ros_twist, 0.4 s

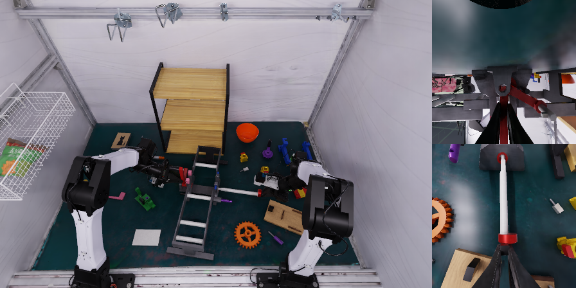R 314 -269 48, 13 57 -81, 98 -17 4, 12. L 370 78 67, -10 -86 -50, 99 -14 4, 12. Camera -139 -67 873, 66 0 -75, -1 -100 0

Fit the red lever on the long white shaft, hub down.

right_twist: {linear: {x: 0.008, y: 0.063, z: 0.000}, angular: {x: 0.01, y: 0.03, z: -0.01}}
right_gripper: {position: 0.000}
left_twist: {linear: {x: 0.000, y: 0.000, z: 0.000}, angular: {x: 0.00, y: 0.00, z: 0.00}}
left_gripper: {position: 0.000}
